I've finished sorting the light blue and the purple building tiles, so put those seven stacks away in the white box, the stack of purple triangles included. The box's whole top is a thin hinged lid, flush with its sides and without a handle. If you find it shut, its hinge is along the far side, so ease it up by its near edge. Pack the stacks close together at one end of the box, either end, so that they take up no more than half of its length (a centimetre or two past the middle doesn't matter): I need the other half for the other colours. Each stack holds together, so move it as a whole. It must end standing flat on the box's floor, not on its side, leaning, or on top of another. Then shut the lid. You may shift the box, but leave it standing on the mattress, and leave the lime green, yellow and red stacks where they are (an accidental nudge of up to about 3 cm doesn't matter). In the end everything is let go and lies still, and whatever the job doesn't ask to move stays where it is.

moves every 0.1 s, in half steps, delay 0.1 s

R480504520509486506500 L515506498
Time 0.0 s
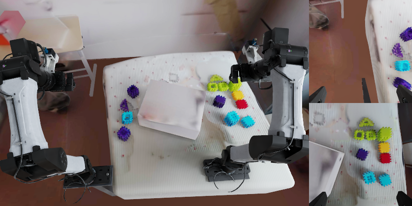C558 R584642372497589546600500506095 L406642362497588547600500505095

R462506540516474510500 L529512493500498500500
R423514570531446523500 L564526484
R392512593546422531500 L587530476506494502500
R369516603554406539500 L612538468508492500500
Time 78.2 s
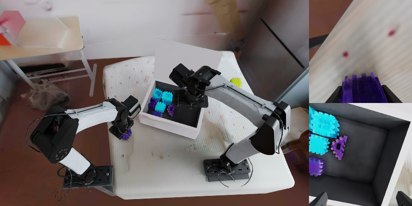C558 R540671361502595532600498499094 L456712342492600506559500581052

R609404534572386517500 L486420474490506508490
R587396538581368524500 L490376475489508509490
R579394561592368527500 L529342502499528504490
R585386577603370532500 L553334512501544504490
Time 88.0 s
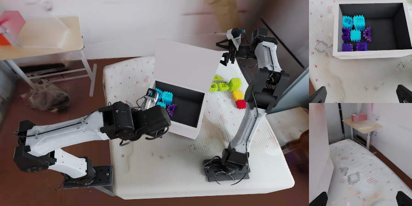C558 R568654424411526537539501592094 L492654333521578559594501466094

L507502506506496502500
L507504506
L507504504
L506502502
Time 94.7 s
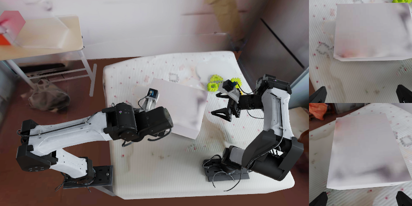C558 R559663355424557531539502592094 L493654334520577561594502467094

R497482510511502507500
R498488508507500504500
R500492506
R501496502
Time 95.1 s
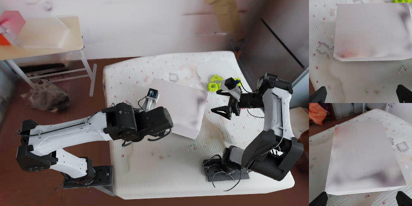C558 R558660356422553533539501592094 L493654334520577561594502467094

hold
hold
hold
hold
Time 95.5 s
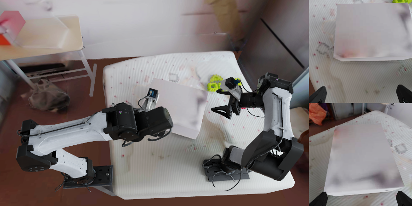C558 R558660356422553533539499592094 L493654334520577561594502467094

hold
hold
hold
hold
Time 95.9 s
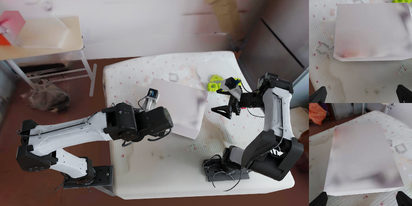C558 R559660356422553533539499592094 L493654334520577561594502467094

hold
hold
hold
hold
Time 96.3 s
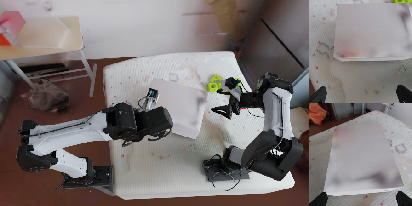C558 R559660356422553533539499592094 L493654334520577561594502467094

hold
hold
hold
hold
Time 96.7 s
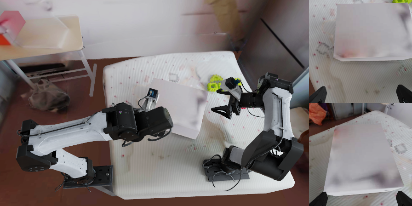C558 R559660356422553533539499592094 L493654334520577561594502467094

done
